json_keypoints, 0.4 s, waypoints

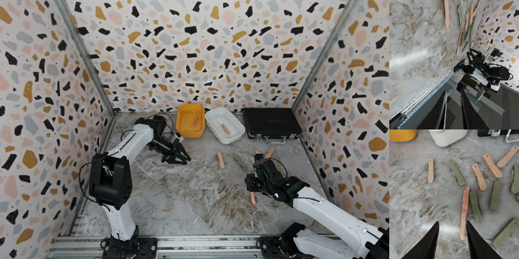R 234 -194 106, 54 12 -83, 4 -99 -11, 48. L 285 90 189, -23 -80 -56, 13 -59 79, 26. Camera -126 67 871, 65 -1 -76, -1 -100 1
{"right": {"points": [168.9, -208.3, 205.8, 232.6, -160.5, 109.9, 235.3, -227.9, 102.1]}, "left": {"points": [313.6, 185.9, 256.1, 288.6, 76.7, 207.5, 282.4, 104.0, 171.0]}}

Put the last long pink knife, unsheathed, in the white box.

{"right": {"points": [156.1, -209.5, 145.8, 204.5, -176.3, 35.7, 204.0, -245.2, 36.2]}, "left": {"points": [311.1, 188.7, 249.6, 284.0, 78.6, 204.1, 274.8, 105.7, 167.7]}}
